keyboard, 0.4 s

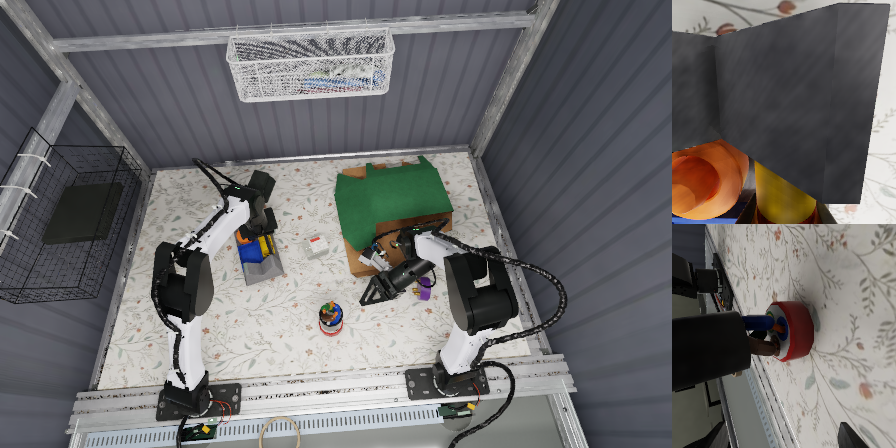R 70 887 291, -76 50 -41, 39 86 34, 61. L -234 909 507, -7 98 19, 94 0 34, 28. Camera 962, -1 86 51, 100 1 0

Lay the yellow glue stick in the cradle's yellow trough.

R> x1 L> d1 z13
